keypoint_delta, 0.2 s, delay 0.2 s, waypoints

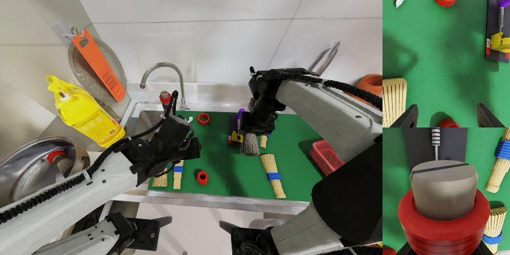R 221 433 261, 5 100 2, 98 -4 -19, 53. L -13 439 203, 40 79 46, 91 -41 -8, 62. Camera 556, -3 83 56, 100 3 0

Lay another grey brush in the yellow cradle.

R494526503523497471445503485 L547536504512485498524483518
